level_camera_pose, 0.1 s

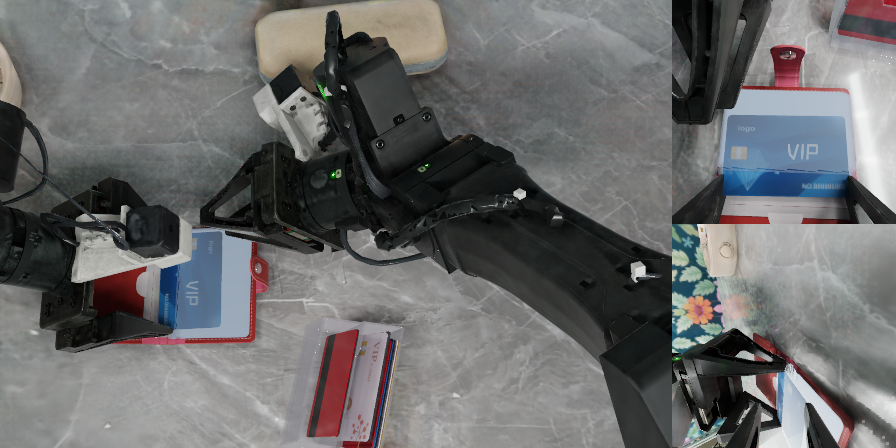R -91 710 266, -84 54 -2, 54 84 4, 33. L -152 736 220, 70 71 2, 2 0 -100, 85. Camera 752, 0 94 35, 100 0 0
R477678316416554498554584504033 L462684305570571502502500400085

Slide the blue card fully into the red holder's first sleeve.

R478682315418557497557582500032 L462683305570572503503502400080
